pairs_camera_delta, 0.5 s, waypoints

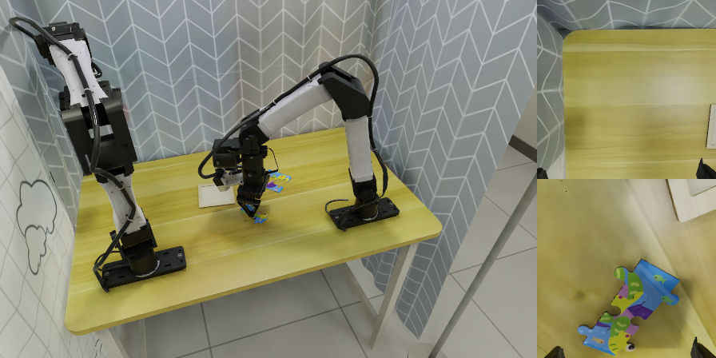R -40 73 1043, 1 76 65, 23 -63 74, 74. L -432 -159 921, -10 44 89, 96 -20 21, 92. Camera 752, 0 -78 -63

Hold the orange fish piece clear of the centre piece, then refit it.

R: position x=+10 y=+17 z=-8 rotation rx=-0.4 ry=+23.5 rz=+20.1 grip=-11 | L: position x=+0 y=+0 z=+0 rotation rx=+0.1 ry=+0.0 rz=+0.0
